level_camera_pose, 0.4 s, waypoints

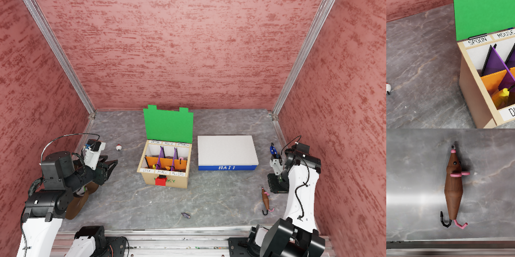R 331 739 295, 0 100 8, 100 0 1, 20. L -300 623 355, 37 50 78, 90 0 -43, 42. Camera 892, 1 77 63, 100 -1 0
R583685324500600508600500501020 L425656339537550578590500457042

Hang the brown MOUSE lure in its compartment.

R584690326500600508600500501059 L425656339537550578591500458043
